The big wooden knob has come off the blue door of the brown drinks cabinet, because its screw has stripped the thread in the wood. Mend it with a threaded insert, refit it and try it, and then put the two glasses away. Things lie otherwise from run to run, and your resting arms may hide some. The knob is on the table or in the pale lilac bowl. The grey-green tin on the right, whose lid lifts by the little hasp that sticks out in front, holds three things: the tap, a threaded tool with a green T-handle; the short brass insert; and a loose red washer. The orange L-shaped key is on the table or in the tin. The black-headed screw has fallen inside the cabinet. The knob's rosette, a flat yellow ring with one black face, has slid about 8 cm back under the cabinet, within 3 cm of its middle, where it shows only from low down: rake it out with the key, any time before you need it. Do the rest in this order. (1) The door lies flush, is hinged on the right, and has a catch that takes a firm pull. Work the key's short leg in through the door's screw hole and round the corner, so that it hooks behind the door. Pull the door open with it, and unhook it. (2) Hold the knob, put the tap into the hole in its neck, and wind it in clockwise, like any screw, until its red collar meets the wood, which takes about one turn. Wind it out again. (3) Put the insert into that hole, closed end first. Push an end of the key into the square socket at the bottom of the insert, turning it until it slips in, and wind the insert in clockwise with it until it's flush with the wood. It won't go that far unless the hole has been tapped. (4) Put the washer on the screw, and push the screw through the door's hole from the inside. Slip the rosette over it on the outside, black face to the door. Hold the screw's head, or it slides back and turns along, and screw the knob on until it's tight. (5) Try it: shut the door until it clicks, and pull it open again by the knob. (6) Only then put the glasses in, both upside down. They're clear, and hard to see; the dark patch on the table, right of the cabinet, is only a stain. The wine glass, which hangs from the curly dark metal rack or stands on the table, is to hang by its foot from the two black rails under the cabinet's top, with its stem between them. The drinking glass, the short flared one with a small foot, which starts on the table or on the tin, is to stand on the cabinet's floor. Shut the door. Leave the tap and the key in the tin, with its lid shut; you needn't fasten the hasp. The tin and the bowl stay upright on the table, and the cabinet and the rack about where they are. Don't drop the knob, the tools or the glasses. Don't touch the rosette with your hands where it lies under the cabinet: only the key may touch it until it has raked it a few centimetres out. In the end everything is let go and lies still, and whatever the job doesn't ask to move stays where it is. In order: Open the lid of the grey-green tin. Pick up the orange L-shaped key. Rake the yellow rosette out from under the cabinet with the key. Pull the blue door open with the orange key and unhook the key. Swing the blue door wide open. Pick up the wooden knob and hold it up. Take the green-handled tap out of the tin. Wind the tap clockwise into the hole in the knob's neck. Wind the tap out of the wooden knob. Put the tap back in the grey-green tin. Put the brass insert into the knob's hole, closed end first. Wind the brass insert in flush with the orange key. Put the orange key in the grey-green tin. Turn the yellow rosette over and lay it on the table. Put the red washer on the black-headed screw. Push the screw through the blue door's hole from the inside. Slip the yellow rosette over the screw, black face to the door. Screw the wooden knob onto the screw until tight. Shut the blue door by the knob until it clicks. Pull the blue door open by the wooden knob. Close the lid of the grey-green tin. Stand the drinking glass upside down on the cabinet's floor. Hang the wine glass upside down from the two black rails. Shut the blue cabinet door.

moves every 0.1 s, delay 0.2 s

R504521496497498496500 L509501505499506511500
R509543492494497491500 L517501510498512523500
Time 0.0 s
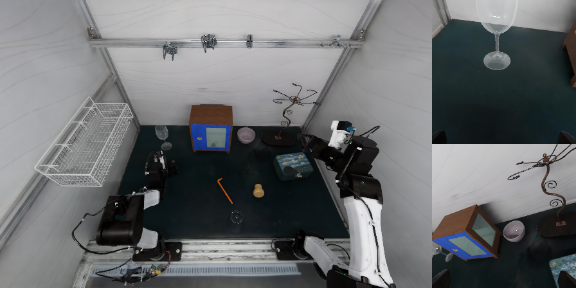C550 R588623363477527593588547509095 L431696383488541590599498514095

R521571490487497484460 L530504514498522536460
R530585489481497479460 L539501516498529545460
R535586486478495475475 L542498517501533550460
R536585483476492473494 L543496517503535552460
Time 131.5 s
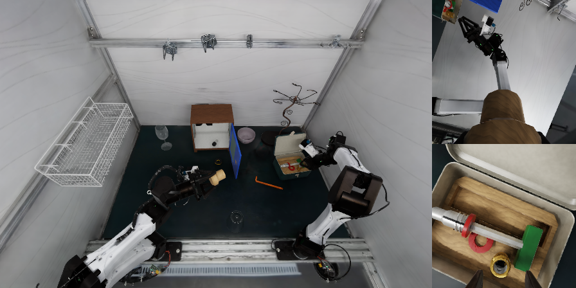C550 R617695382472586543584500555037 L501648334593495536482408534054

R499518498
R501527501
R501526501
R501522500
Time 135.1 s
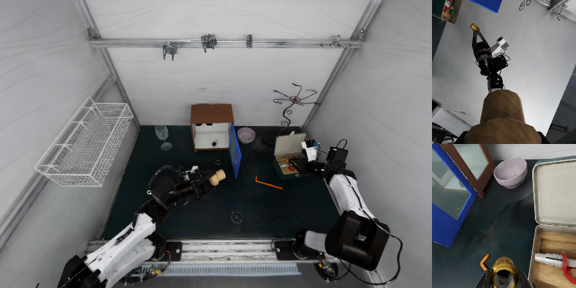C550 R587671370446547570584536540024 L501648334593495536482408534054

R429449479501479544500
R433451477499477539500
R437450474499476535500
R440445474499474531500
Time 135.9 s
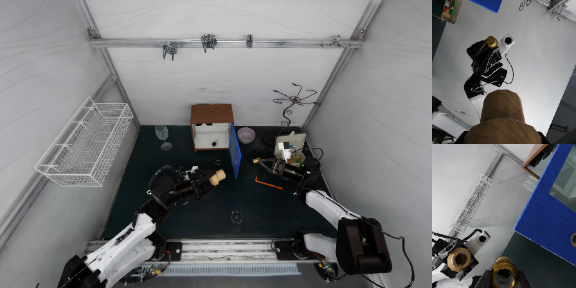C550 R543654357407496537516585550024 L501648334593495536482408534054

R443481471489475514500
R457481477495486509500
R466480482500496507500
R479479489504501506500
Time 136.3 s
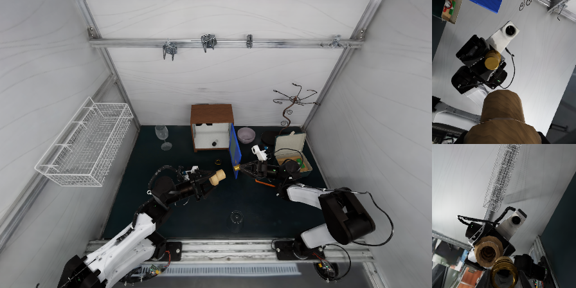C550 R521654348401486507489594533024 L501648334593495536482408534054

R486480493505502505500
R494480497506503505500
R497479499507503505500
R498478500507503505500
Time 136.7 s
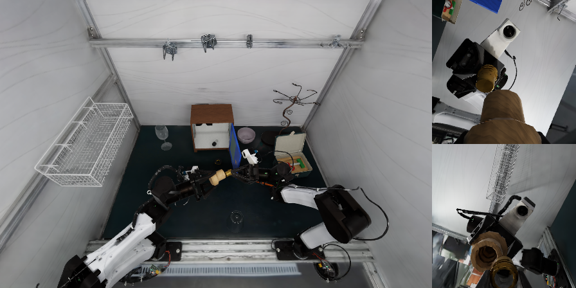C550 R514654343401485502486595528024 L501648334593495536482408534054

R499479499507503505500
R499479499507502505500
R499478499507502505500
R499481499507502505500
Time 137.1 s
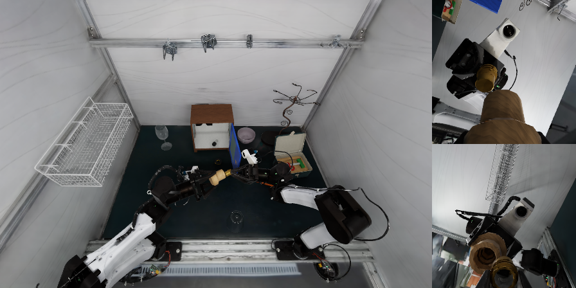C550 R514654343401485503486595528024 L501648334593495536482408534054

R500487499505501504500
R500494499503501502500
R500497500
hold
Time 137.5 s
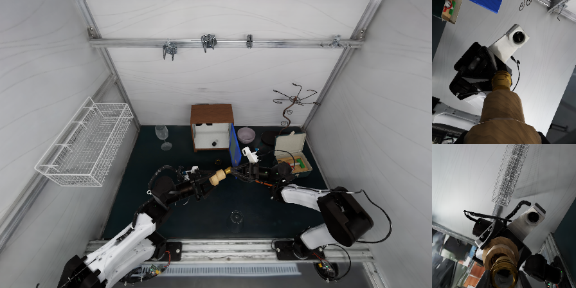C550 R513650343402481503483593533024 L501648334593495536482408534054

hold
hold
hold
hold
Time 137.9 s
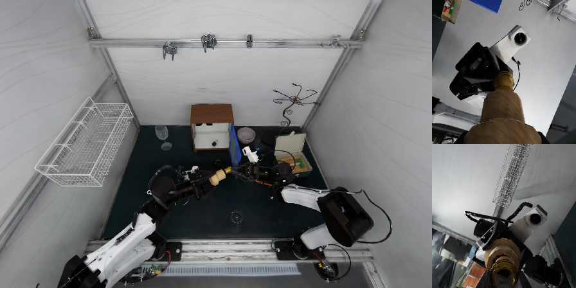C550 R513649343402481504483592534024 L501648334593495536482408534054

R501501499500496500500
R501501498500493500500
R501501498499494500500
R501506498498495499500
R501508500497497498500
R501509501496498498500
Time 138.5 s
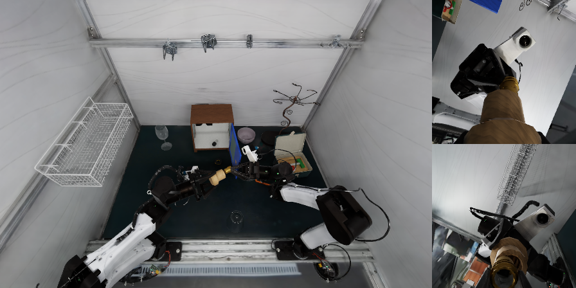C550 R513647342402479499480591536024 L501648334593495536482408534054

R501509502496498498500
R501509503496498498500
R501509503496499498500
R501506502497500498500
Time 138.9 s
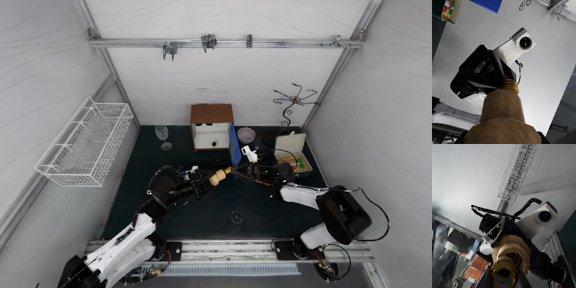C550 R513647341402479498479591536024 L501648334593495536482408534054

R501503501
R501502500
hold
hold
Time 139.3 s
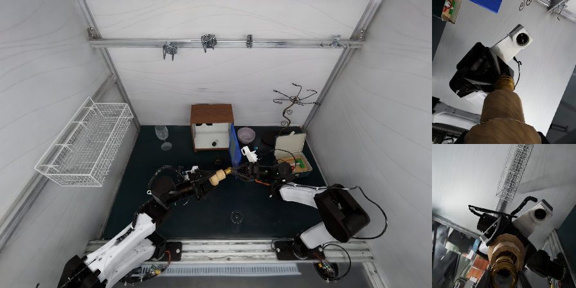C550 R513648342402480497480592534024 L501648334593495536482408534054

hold
hold
hold
hold
